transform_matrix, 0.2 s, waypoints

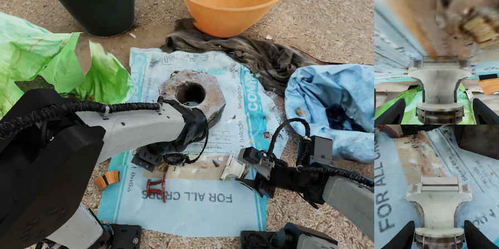R 189 -150 37, 30 68 -67, 91 -40 -1, 63. L 244 155 54, 17 64 -75, -97 26 1, 85. Camera 53 -2 571, 47 4 -88, 4 -100 -2
right matrix: 0.277 0.914 0.295 0.189 0.611 -0.405 0.680 -0.150 0.742 -0.008 -0.671 0.037; gripper: 0.063
left matrix: -0.197 -0.966 0.165 0.244 -0.726 0.257 0.638 0.155 -0.659 0.006 -0.752 0.054; gripper: 0.085

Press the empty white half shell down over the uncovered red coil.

right gripper: 0.059
left matrix: -0.204 -0.965 0.163 0.244 -0.719 0.261 0.644 0.156 -0.664 0.015 -0.747 0.054; gripper: 0.086
